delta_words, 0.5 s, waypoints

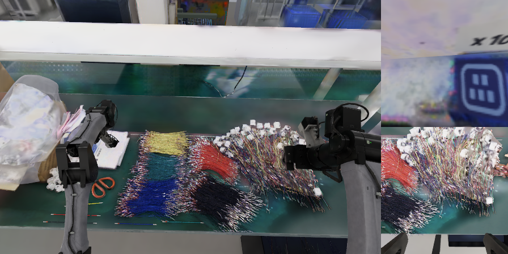R 344 518 339, 2 89 46, 100 -1 -3, 92. L -477 739 604, -73 68 11, -15 0 -99, 41. Camera 820, 1 74 68, 100 -2 0

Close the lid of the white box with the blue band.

R right 0 L right 56 up 61 near 13 tipaway 9 cw 1 tipleft 2 close 1
